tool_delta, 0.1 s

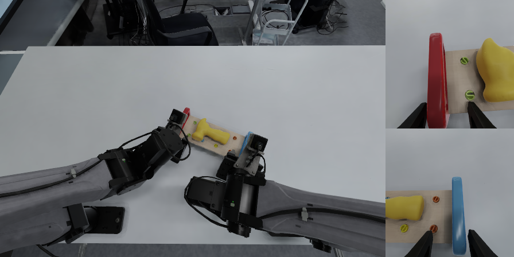R 136 467 113, 29 64 72, 92 3 -40, 45. L -50 494 191, 33 66 68, 88 4 -47, 51. Camera 563, -1 92 40, 100 1 0

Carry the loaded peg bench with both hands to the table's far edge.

R502508514498507497501 L524494502502512493501
